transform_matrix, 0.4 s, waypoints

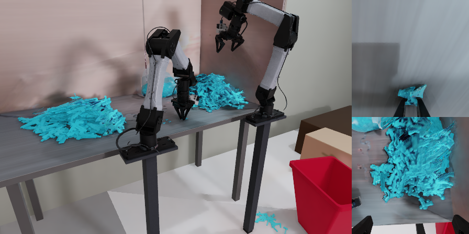R 272 -258 312, 44 -1 -90, -1 -100 0, 95. L 205 39 13, 1 1 -100, -95 -30 -1, 15. Camera -767 620 505, 80 -45 -40, -49 -87 0
right matrix: 0.897 -0.014 0.442 0.272 -0.013 -1.000 -0.005 -0.258 0.443 -0.001 -0.897 0.312; gripper: 0.095
left matrix: 0.297 -0.955 0.006 0.205 -0.955 -0.297 0.005 0.039 -0.003 -0.008 -1.000 0.013; gripper: 0.015

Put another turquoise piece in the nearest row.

right matrix: 0.896 -0.014 0.443 0.272 -0.013 -1.000 -0.005 -0.258 0.443 -0.001 -0.897 0.312
left matrix: 0.288 -0.957 0.043 0.209 -0.955 -0.290 -0.056 0.033 0.066 -0.025 -0.998 0.037; gripper: 0.013
